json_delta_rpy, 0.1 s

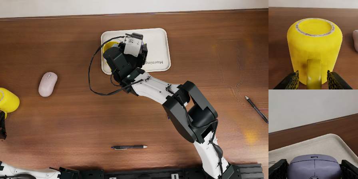R 502 11 138, 90 -31 -32, -33 -94 -1, 60. L 253 559 67, 96 -7 -26, -7 -100 0, 31. Camera 24 31 907, 35 -1 -94, -3 -100 -1

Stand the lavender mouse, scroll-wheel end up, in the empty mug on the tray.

{"right": {"position": {"x": -0.1, "y": 0.0, "z": -1.4}, "rotation": {"roll": 0.0, "pitch": 0.2, "yaw": 0.1}, "grip": 0.84}, "left": {"rotation": {"roll": 0.1, "pitch": 0.0, "yaw": -0.1}, "grip": 0.00}}
